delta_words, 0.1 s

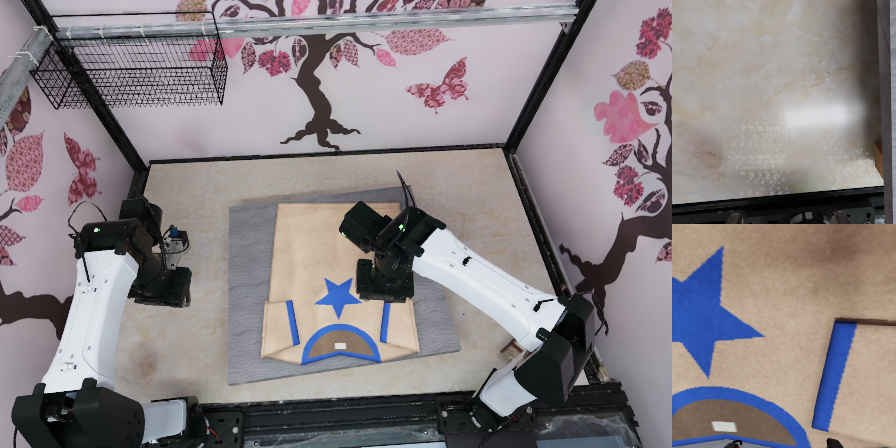R 70 728 301, -12 99 0, 99 12 -5, 39. L -328 731 299, 0 100 3, 100 0 -10, 41. Camera 922, -1 84 54, 100 1 0

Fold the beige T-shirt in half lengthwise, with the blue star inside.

R left 35 away 12 tipaway 2 cw 1 open 1 L right 0 open 1
